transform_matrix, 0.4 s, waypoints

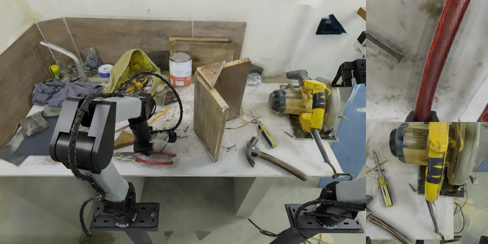R 275 -354 313, 48 1 -88, 1 -100 0, 93. L 222 263 29, -3 -4 -100, -99 -11 3, 13. Camera -215 119 724, 64 2 -77, 1 -100 -1
right matrix: 0.876 0.009 0.482 0.275 0.007 -1.000 0.006 -0.354 0.482 -0.002 -0.876 0.313; gripper: 0.093
left matrix: 0.109 -0.994 -0.027 0.222 -0.993 -0.108 -0.044 0.263 0.041 0.032 -0.999 0.029; gripper: 0.013

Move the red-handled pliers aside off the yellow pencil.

right matrix: 0.876 0.009 0.482 0.274 0.007 -1.000 0.007 -0.354 0.482 -0.002 -0.876 0.313
left matrix: 0.104 -0.994 0.020 0.228 -0.993 -0.105 -0.047 0.262 0.049 -0.015 -0.999 0.015; gripper: 0.000
